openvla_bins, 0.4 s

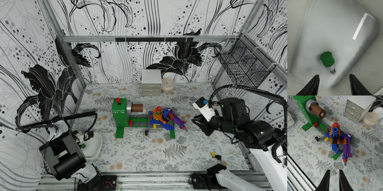R 239 112 637, -48 2 88, 75 -51 42, 18. L -389 303 823, 4 68 74, 39 67 -64, 50. Camera 884, 0 -64 -77

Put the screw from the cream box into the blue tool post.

128 128 128 128 128 128 45 129 128 128 128 127 128 133
